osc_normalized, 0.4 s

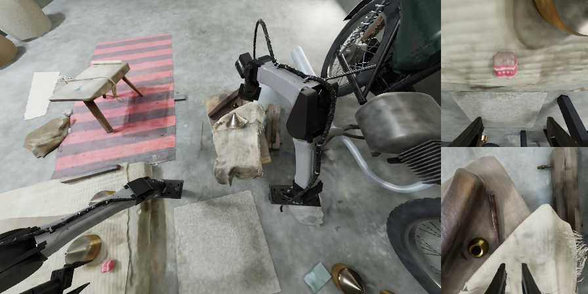R 470 -104 369, 35 -8 -93, -26 -97 -1, 19. L -332 542 244, 8 -26 -96, 96 29 0, 70. Camera -39 5 884, 40 4 -92, 5 -100 -3

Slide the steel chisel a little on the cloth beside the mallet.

[-0.003, 0.004, 0.004, 0.000, -0.003, 0.001, 0.59, 0.000, 0.000, 0.000, 0.000, 0.000, 0.000, -0.51]
